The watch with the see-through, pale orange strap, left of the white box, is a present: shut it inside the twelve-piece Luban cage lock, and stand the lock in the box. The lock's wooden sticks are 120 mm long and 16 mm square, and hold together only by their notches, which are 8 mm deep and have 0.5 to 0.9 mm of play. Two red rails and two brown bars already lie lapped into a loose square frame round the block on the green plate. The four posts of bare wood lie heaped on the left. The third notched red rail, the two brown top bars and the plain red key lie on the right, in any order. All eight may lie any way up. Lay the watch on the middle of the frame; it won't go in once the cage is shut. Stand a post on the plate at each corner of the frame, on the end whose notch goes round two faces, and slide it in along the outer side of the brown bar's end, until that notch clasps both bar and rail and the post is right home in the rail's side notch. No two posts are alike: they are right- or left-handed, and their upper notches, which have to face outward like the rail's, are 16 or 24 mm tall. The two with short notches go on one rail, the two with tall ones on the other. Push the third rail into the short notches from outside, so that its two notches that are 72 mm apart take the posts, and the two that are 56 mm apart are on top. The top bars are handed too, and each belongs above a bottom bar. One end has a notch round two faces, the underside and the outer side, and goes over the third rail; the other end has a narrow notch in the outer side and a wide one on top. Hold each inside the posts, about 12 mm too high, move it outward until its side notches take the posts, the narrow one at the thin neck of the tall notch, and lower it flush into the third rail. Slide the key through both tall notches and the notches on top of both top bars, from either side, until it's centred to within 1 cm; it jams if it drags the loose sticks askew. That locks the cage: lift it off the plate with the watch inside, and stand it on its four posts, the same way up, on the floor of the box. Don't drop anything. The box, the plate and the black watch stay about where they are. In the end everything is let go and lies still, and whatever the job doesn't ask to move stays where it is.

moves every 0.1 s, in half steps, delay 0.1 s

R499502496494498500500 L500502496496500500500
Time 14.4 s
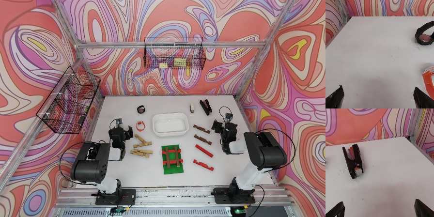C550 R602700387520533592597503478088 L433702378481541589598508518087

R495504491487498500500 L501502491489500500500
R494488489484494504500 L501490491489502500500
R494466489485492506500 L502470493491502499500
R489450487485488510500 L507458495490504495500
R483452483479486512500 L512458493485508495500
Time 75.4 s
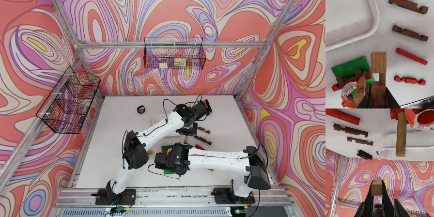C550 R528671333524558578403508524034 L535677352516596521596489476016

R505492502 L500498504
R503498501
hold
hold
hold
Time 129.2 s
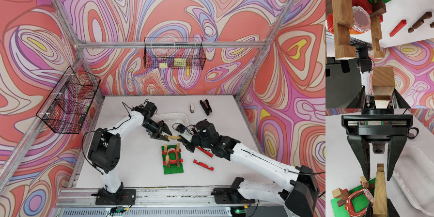C550 R521671340429558540542489590016 L511678345579555472541487590033

R572478486493486494490 L460472508506502504500
R581458489497486497490 L464478507507506508500
R574442487500486500490 L467490502508506510500
R570434488503484501490 L468498501509508512500
R571440484501484502490 L468504501512510515500
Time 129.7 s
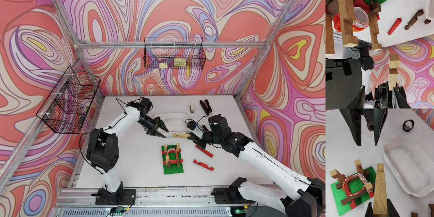C550 R535667342431561538541491591016 L506673347578557474542482589033

R570444482501484502490 L469504503512512515500
R569448485498490501490 L471504502515512516500
R567446490496494501490 L469506503513512517500
R568448494494500502490 L469508503515510516500
R550462492493498503490 L473508502510508515500
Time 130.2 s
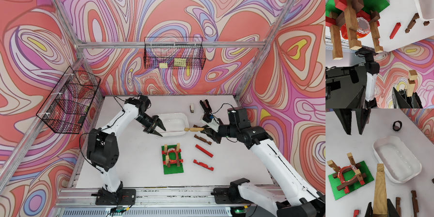C550 R551657346431561541544490589016 L502671349573563475550476583033

R536484482478504500490 L471510502515510516500
R529498476467510497490 L467506504520514518500
R520506469458514497490 L464504507525516521500
R517514466455520493490 L460504508527518522500
R517524459452526490490 L460504507527518522500
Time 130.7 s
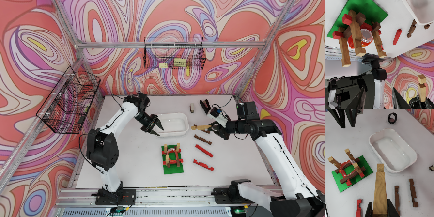C550 R558654346435566537550500587016 L498671350567571477558470576033

R519528459450530487490 L459504505530520523500
R516528458449532485490 L461502504532520522500
R519526459451534484490 L463498503534520522500
R521526458452536482490 L463492503534520522500
R522526457454538481490 L463490503536520521500
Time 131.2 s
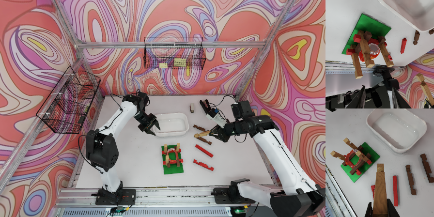C550 R560660341447580527565518574016 L493673351556581482569465563033

R522524456458538479490 L463492505536520521500
R524522455459540477490 L462494506536520521500
R524520455461542476490 L462496508536520521500
R525518454462544474490 L464500507536520521500
R525516454466544472490 L464502507536520521500
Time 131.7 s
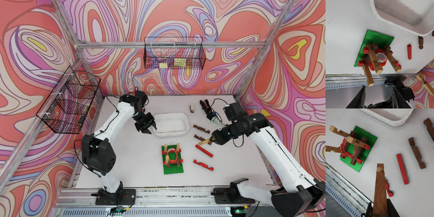C550 R562665334463591517581523553016 L488672352547588492579462548033

R527516453467546470490 L465502509536520521500
R528512455471548468490 L466500511538522522500
R530512455472548466490 L466500513538522522500
R527510458477550466490 L466500513538520522500
R523508459479550467490 L466500513538520522500
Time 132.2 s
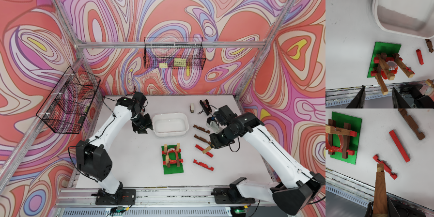C550 R563669327481598507595516528016 L482672353537593503588464531033

R499510464486544473490 L465500515539520519500
R477516468490540478490 L466498517539520519500
R456522474494528483490 L467496519537518518500
R447530477496520489490 L467494521534514517500
R442536481497514493490 L470496522532512516500
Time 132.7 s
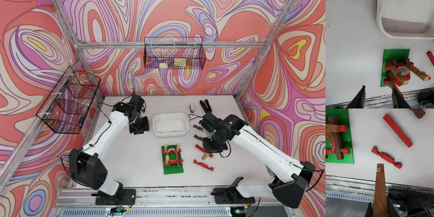C550 R557673321494600503599505510016 L478673353530594515594468514033

R461528487498510494490 L475496518525508514500
R462530489497508493490 L475494518525510514500
R456534486497506493490 L475494518527510515500
R449540483497502493490 L471494515527512515500
R449544483497502493490 L468494516532512516500
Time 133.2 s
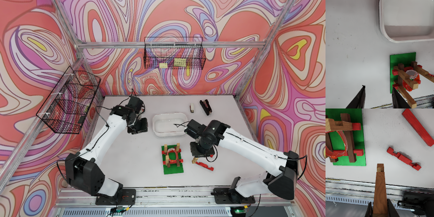C550 R544680319495600502600505508016 L475673354526594523596473503033

R455540487500502494490 L467492519532512516500
R464534490500502494490 L467492521531510514500
R474532495499502492490 L467490521528510513500
R486528497499502492490 L469492520526508514500
R492524496499502492490 L470492518524506512500
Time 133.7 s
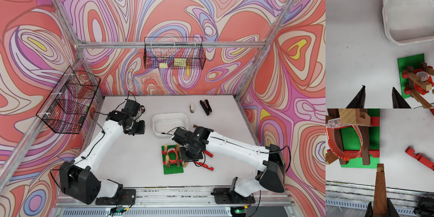C550 R533688317495600501599505509016 L470674354523592532597479492033

R496520495499500492490 L474492516521506511500
R502516493499500492490 L477490517521504509500
R509518495498500490490 L476492515518502508500
R515520494498500488490 L475492514518500508500
R518522496497500486490 L473494512515500507500
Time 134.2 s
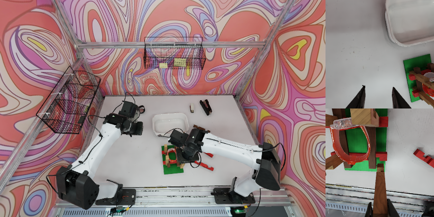C550 R529691316494600501599506509016 L467674354521591537598483486033

R518522496497500486490 L473492512515500507500
R518516496498500488490 L479492512515498505500
R519510495498500488490 L485492512513498506500
R519506495498500490490 L490492512512498504500
R519506495498498488490 L490492512512498504500
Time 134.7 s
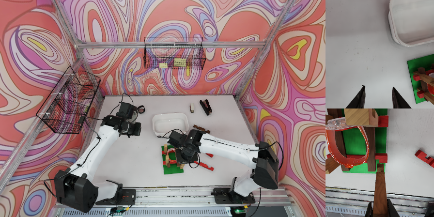C550 R529693317495600501600505508016 L465674354520590539598485485033

R521506494498498488490 L490492512512498504500
R521504494498498488490 L490492512510496505500
R521502492498498490490 L491492510510496503500
R517502494499500492490 L493494509505498502500
R511502496498500494490 L495498504
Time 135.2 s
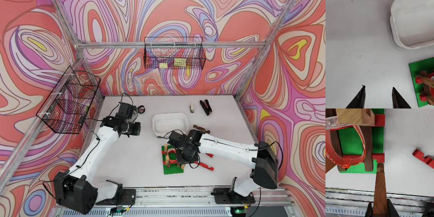C550 R530694316498600500600502508016 L464673355518588543598487485033

R507500497
hold
hold
hold
hold
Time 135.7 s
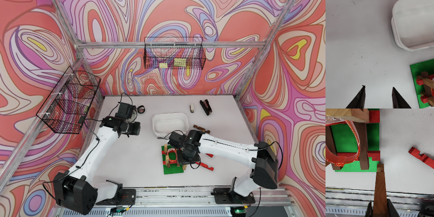C550 R532694316500600499600500508016 L464673356518588544598488485033

hold
R493502511503498501490
R488502519
R481502524
R476500528
R476498526504498505490
R476498526505498507490
R474498527505500507490
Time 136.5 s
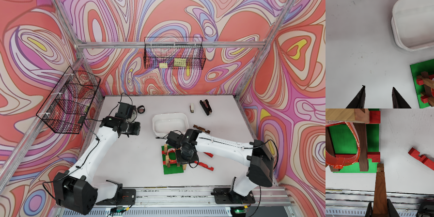C550 R531695316504600498599497510016 L464673356518588544598488485033

R470498528505500507490
R466498530505500509490
R466498528507500508490
R464498529508500510490
R466498528508500510490
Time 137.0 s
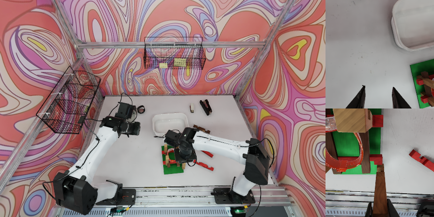C550 R530695318505600497599495510016 L464673356518588544598488485033

R469498525508500510490
R472500523508500510490
R474498522506500511490
R474498522506500511490
R474500522506500511490
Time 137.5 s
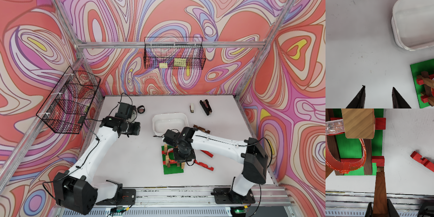C550 R529695318505600497599495510016 L464673356518588544598488485033

R477500519506500511490
R483500513505500509490
R488500509504500505490
hold
R506500498
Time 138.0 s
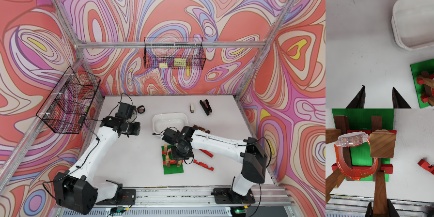C550 R525695321499600501600501510016 L464673356518588543598488485033

R505500496
R505500496
R505500496
R505500496
R505500496
R504498499
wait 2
R501498497
R499498496
R499500503
R500500511
R501498515
R499498515
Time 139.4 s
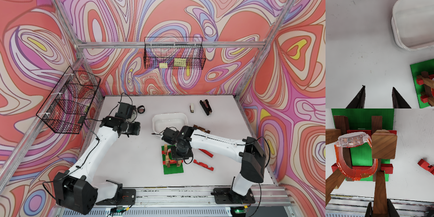C550 R525695322500600500599500510016 L464673356518588544598488485033

R499498520503502501490
R499500515
R499498509
R500498506
R500498506
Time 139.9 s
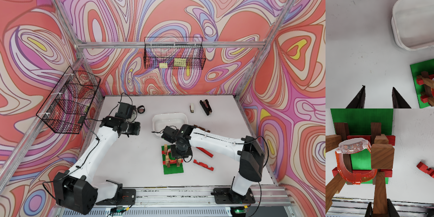C550 R524695324501600501600499509016 L464673356518588544598488485033

R500498504
R500500504
R500500504
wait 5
R498500501500500500520
R498500501500500500520
R498500501500500500516
R500498496
R500498496
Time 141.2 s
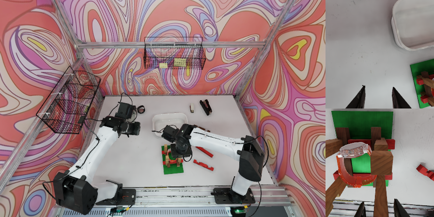C550 R524695325500600502600500509034 L464673356518588544598488485033

R500498496
R505488492497500497500
R512480487496500495500
R512466487494498496500
R514456486496496495500
R512448491497488497500
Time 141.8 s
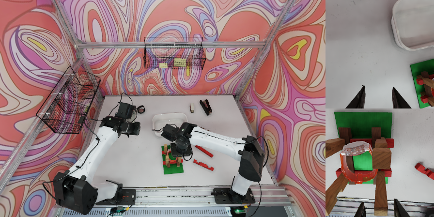C550 R524692325500600502600499509034 L464673356518588544598488485033

R514446492497480499500
R528454496497470499500
R540464498497462499500
R555476499498456501500
R561484496501452502500
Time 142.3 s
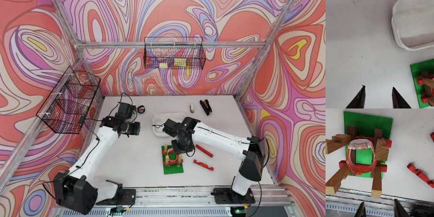C550 R527684327501600502597499523034 L464673356518588544598488485033

R569502491501448502500
R569516489499446503500
R565530491499444503500
R561536492500442504500
R558542489502442506500
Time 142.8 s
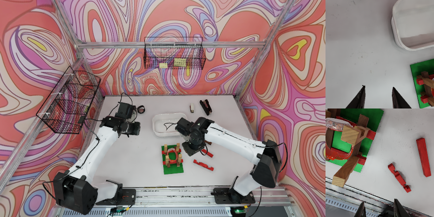C550 R541687327502600501587498550034 L464673356518588544598488485033

R555546488503442507500
R551552487504442509500
R545556489504444509500
R539562490504446509500
R531558491504450509500
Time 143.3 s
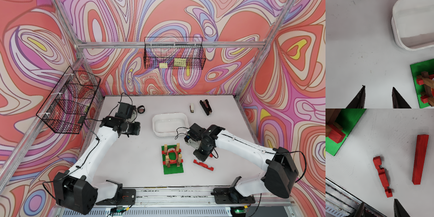C550 R555698325502600501567498574034 L464673356518588544598488485033

R517542494505462509500
R507534495505470509500
R502532493504476509500
R507534489500480506500
R507530489500484506500
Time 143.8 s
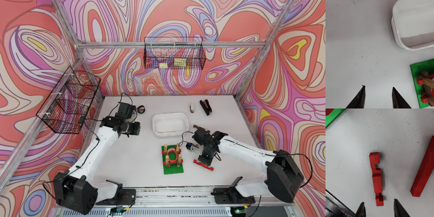C550 R560707323501600502550498586034 L464673356518588544598488485033

R501518491500490506500
R500516489500492506500
R500516489500494504500
R503518484497496503500
R504520483497496503500
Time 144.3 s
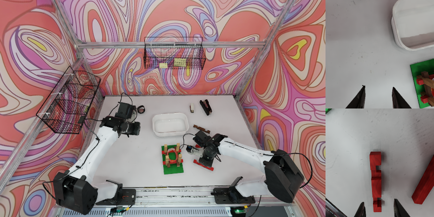C550 R561711323501600502545498589034 L464673356518588544598488485033

R504520483494496502500
R504518483494496502500
R501514487
R501512487
R503512484
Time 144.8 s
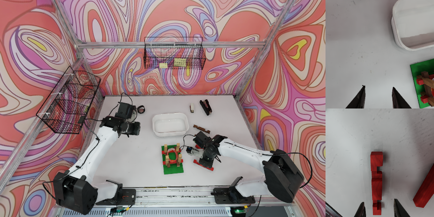C550 R561712323501600502543498590034 L464673356518588544598488485033

R503510484
R504510483
R501508487
R499504492
R497500497
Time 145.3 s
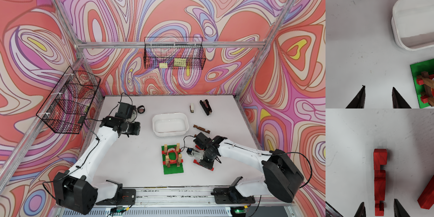C550 R562713321501600500543500590034 L464673356518588544598488485033

hold
hold
hold
hold
R499508503503502501500
R498518507
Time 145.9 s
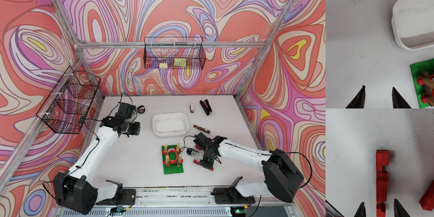C550 R562714321500600499543501590034 L464673356518588544598488485033

R498518507503502503500
R496518508
R496520506
R497518503
R498518501
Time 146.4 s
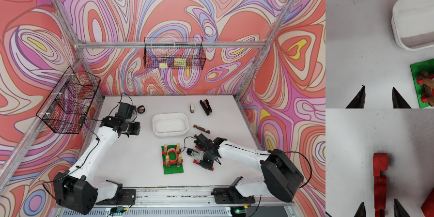C550 R562717321499600501544500590034 L464673356518588544598488485033

R500520500
R499520498499500496500
R501520497
R502516499
R502512499
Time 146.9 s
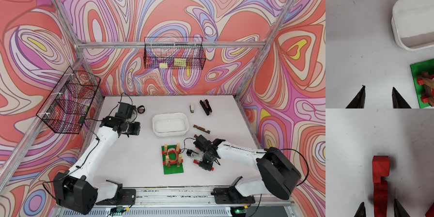C550 R562720321499600501544500590034 L464673356518588544598488485033

R502508499
R502506499
R502506499
R502504499
R502504499
R502504499
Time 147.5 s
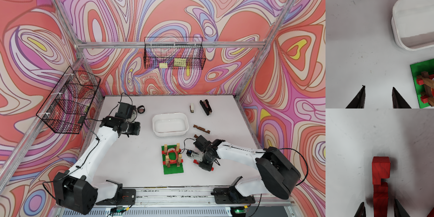C550 R562720321499600501544500590034 L464673356518588544598488485033

hold
hold
hold
R500500500498500501466
R500500500498500501466
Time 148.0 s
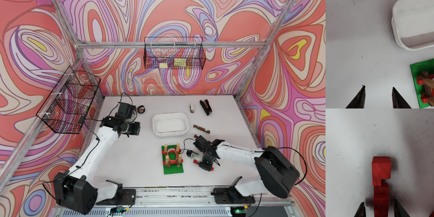C550 R562721321499600500544500590025 L464673356518588544598488485033

R500500500500500500486
R501498502500500500486
R501498502500500500486
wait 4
R508486493497498497490
R514472482491498493490
R520444480491494493490
R519418482494490496490
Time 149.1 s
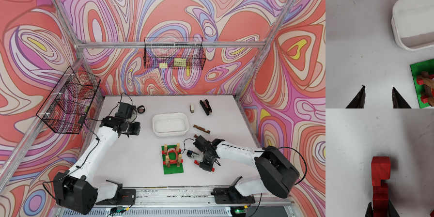C550 R563719319502600497544502590016 L464673356518588544598488485033

R519398478500480500490
R522392466501472502490
R500406455501464502490
R475420452500456500490
R447446456497456499490
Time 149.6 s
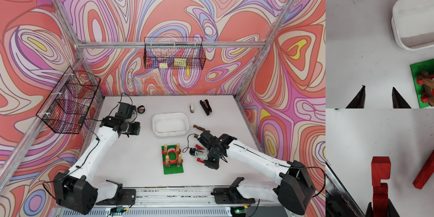C550 R563701317499600501532500595016 L464673356518588544598488485033

R433462465497462499490
R429472475499470498490
R421480483499476498490
R417482489500480500490
R412486494501482502490
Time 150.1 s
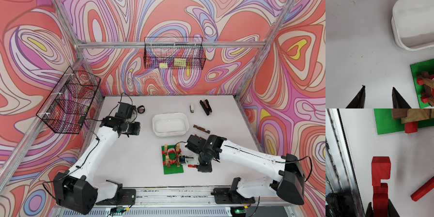C550 R548694311500600500506500600016 L464673356518588544598488485033

R441490497501488502490
R440492499501490502490
R430494501501490504490
R427496500501490504490
R426500502501492504490
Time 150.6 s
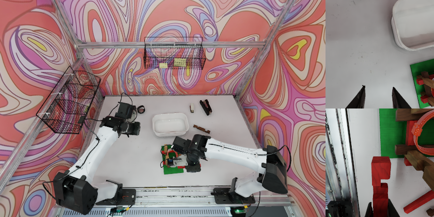C550 R534694311501600499495501600016 L464673356518588544598488485033

R431500505501494504490
R445498506
R449502506
R455504506
R455504506
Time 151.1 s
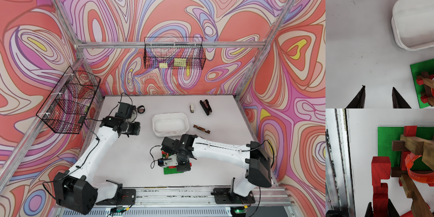C550 R523695313501600499492501600016 L464673356518588544598488485033

R462506508
R471506509
R474506512
R476506511
R480504510
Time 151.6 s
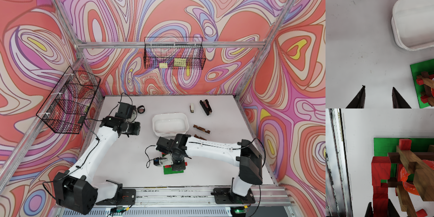C550 R519697314501600499492501600016 L464673356518588544598488485033

R485506512
R490508512
R492510512
R493508509
R496508506
